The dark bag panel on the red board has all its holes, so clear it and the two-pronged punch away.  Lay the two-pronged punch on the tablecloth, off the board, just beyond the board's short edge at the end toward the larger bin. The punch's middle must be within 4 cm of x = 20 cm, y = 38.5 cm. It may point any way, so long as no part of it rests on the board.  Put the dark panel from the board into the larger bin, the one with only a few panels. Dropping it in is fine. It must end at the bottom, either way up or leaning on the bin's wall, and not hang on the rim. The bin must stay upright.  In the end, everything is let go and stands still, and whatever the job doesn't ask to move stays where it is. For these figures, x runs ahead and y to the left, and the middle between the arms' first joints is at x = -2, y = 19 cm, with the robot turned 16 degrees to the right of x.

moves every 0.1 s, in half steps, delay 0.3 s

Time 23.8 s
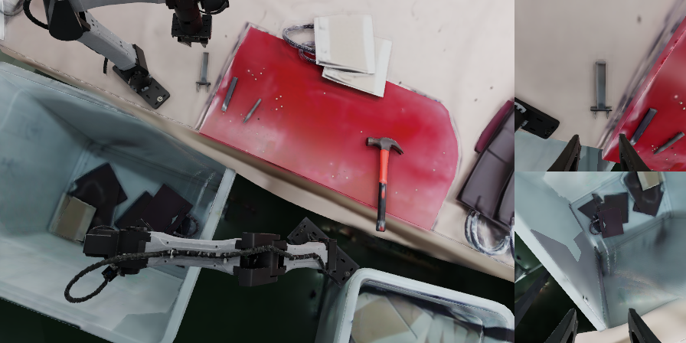C581 R430726240483599502431487571047 L458722378501600502600499496038

R501488498
R498490499
R498494499
hold
hold
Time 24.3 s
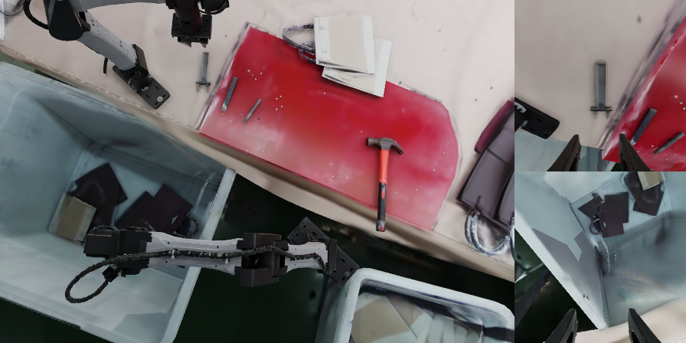C581 R430725240482598502431486571047 L458722378501600502600499496038

hold
hold
hold
hold
hold
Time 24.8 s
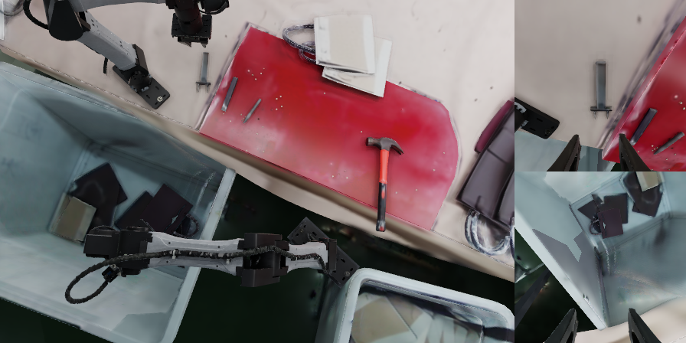C581 R430724239482598501431487571047 L458722378501600502600499496038

hold
hold
hold
hold
hold
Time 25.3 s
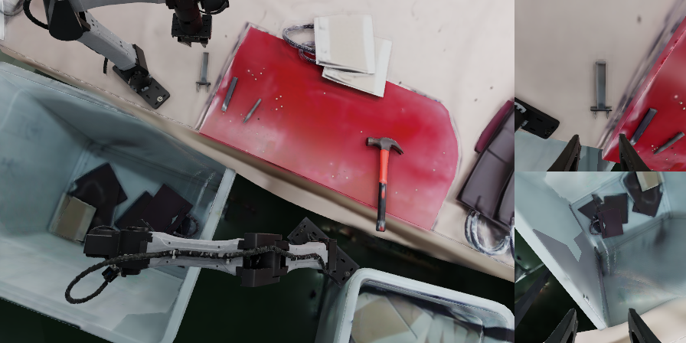C581 R430724239482598501431487571047 L458722378501600502600499496038

hold
